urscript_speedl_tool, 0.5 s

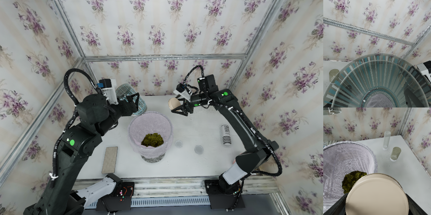R 73 509 448, -83 51 21, 22 -4 97, 75. L -130 385 381, 34 19 92, 88 -39 -25, 76. Camera 878, 0 77 64, 100 0 0

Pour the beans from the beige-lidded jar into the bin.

speedl(in_tool([-0.105, 0.071, 0.069, -0.09, -0.32, 0.14]), a=5) # right
rq_move(95) # right
speedl(in_tool([0.015, -0.107, 0.095, 0.16, 0.07, 0.14]), a=5) # left
rq_move(94) # left
